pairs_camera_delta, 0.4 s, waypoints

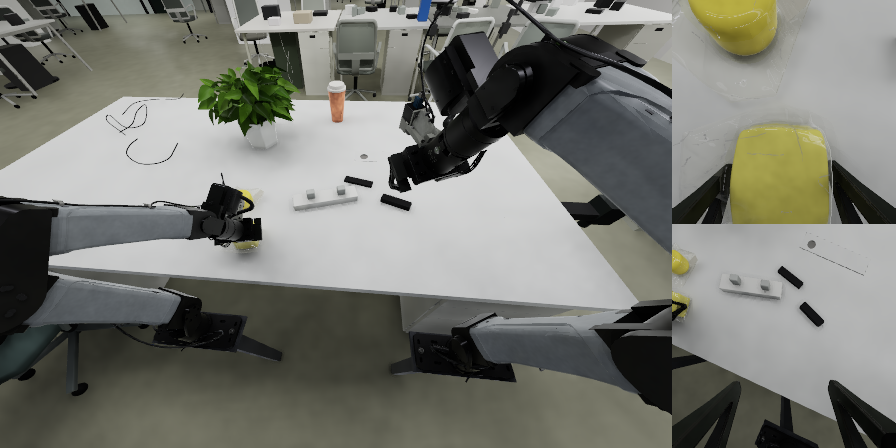R 160 -95 433, -12 17 98, 94 -29 17, 91. L -292 30 674, -4 13 99, 99 -11 5, 92. Camera 577, -3 -60 -80

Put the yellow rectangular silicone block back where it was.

R: position x=+0 y=+0 z=+0 rotation rx=+0.0 ry=-0.5 rz=+0.0 grip=+1 | L: position x=-1 y=+1 z=+3 rotation rx=-0.4 ry=+0.3 rz=-0.2 grip=-52
